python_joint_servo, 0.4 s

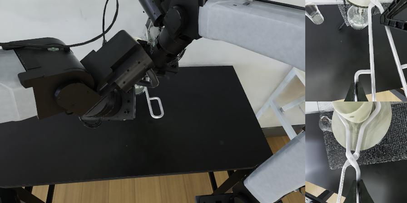R joints 31 90 75 -49 -9 31, 312 -35 173, 29 35 -89, 9 -94 -34, 5. L joints -58 74 60 -50 -21 -48, 210 32 177, 52 -15 -84, -12 -99 10, 5. Camera -79 1 569, 60 -10 -80, -10 -99 5
right.servo_j([0.542, 1.577, 1.309, -0.852, -0.148, 0.538])
right.gripper.move(0.005)
left.servo_j([-1.009, 1.286, 1.041, -0.881, -0.375, -0.832])
left.gripper.move(0.005)

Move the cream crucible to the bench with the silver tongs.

right.servo_j([0.550, 1.565, 1.306, -0.836, -0.129, 0.603])
right.gripper.move(0.000)
left.servo_j([-1.036, 1.333, 1.091, -0.905, -0.423, -0.906])
left.gripper.move(0.000)
